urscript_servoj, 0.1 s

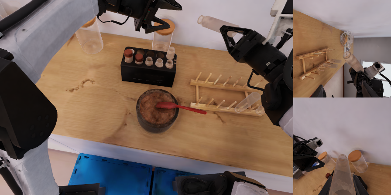R joints -21 68 39 25 -46 28, 373 -241 286, 90 43 -5, 35 -78 -52, 29. L joints -22 121 116 -35 57 -51, 437 -104 283, 7 -94 -35, -5 -35 93, 54. Camera 52 0 556, 46 -7 -89, -7 -100 4
servoj([-0.3664, 1.1899, 0.6758, 0.4324, -0.8064, 0.4926]) # right
rq_move(174) # right
servoj([-0.3890, 2.1078, 2.0299, -0.6147, 1.0022, -0.8873]) # left
rq_move(106) # left

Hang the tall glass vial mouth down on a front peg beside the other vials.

servoj([-0.3535, 1.1447, 0.7459, 0.1802, -0.6359, 0.3529]) # right
rq_move(192) # right
servoj([-0.4191, 2.1048, 1.9936, -0.5967, 0.8857, -0.6403]) # left
rq_move(123) # left
